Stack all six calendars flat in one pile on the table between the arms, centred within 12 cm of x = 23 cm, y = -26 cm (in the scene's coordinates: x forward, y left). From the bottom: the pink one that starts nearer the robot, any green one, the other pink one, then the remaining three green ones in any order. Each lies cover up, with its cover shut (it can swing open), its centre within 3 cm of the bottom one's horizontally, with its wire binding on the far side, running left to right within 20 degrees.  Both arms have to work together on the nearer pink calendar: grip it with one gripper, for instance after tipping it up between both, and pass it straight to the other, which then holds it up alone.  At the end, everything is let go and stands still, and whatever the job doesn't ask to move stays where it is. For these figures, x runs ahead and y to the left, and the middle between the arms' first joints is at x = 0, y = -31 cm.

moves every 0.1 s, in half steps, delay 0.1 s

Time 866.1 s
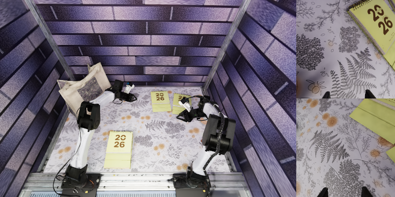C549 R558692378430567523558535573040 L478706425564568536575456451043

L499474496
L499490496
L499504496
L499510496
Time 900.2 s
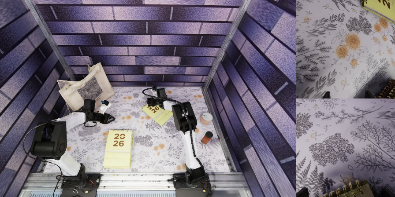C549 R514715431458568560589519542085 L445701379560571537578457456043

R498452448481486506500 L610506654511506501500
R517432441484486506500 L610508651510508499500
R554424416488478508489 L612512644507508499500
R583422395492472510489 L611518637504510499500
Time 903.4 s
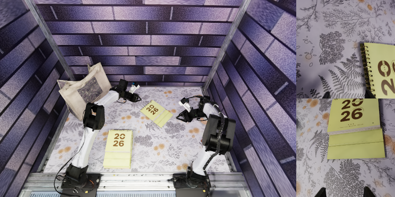C549 R558693378430567523558535573045 L487707426569567529568456441043

L523506444499492501500
L538484425504488499500
L544464438513488496500
L543478458514488495500
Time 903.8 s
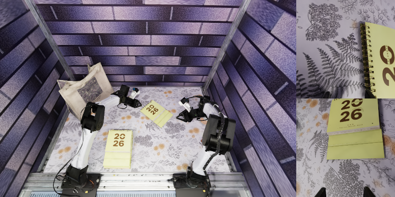C549 R558693378430567524558535573045 L488714414565571527571455446043

L526490493516490494500
L508500506512492495500
L503506503506494497500
L509510492
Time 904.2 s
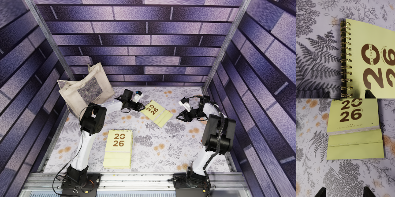C549 R558693379430567524558535573045 L494715410566568532571456446043

L511512485504498499500
L509512481504498496500
L510514475504500496492
L510516472502502496492
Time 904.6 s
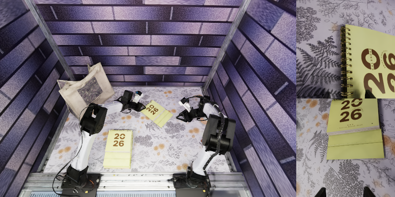C549 R558693379430567524558535573045 L495715411568564537571457444041

L514516468499502499491
L516516464
L515520462489502499493
L509524465485500498495
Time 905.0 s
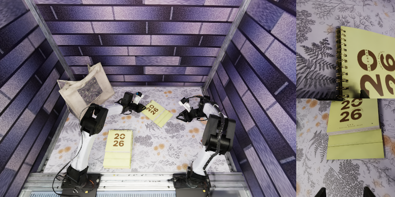C549 R558693379430567524558535573045 L497715410570560539569457442030

L507526466482500495492
L509526465481502493494
L509524465478504490492
L510524464476506489494
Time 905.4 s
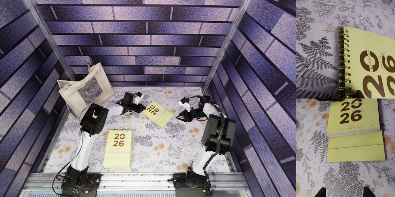C549 R559693379430568524559535573045 L498716410570559539570453446020

L509524465481508491491
L507524469485508495494
L506524471487508498485
L504524472487508498485
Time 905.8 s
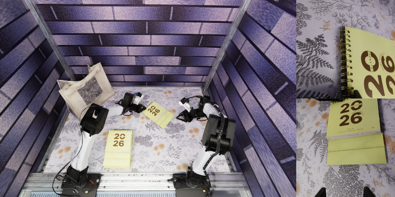C549 R559693378430568524559535573045 L498716409572558537568449447016

L504524472487508498486
L504524475487506498490
L501524477489504499490
L499524482490502501490
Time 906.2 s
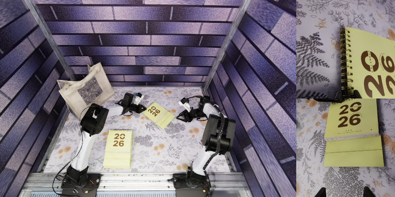C549 R559693378430568524559535573045 L499716408574558535566447447015

L499522484491502502490
L498508486493500504490
L498494489493500504490
L498464491496500504490
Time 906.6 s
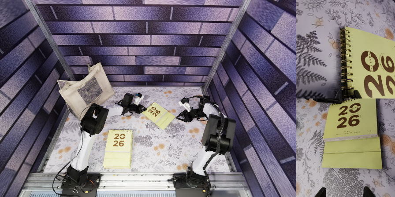C549 R559693378430568524559535573045 L499716407575557533565446446015

L498436491496500504490
L498428491496500504490
L499420496
L501422504
L502424511509498498490
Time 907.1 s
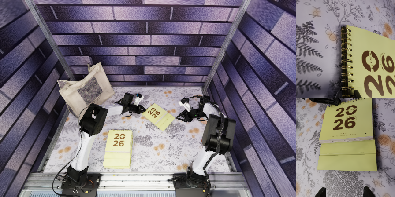C549 R559693378430568524559535573045 L499715404574561528566444450015

L503426516511498498490
L506424519513498496490
L505424520514498495490
L505424520514498495490
